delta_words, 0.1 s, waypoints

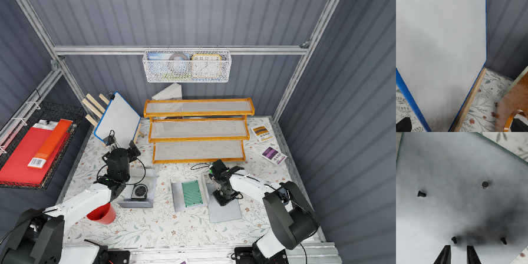R 130 857 305, 0 100 2, 84 -1 54, 16. L -329 689 477, -31 28 91, 90 -21 38, 92. Camera 880, 1 77 64, 100 -1 0

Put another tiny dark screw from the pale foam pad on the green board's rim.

R left 3 up 4 away 1 tipaway 1 tipleft 2 open 1 L right 0
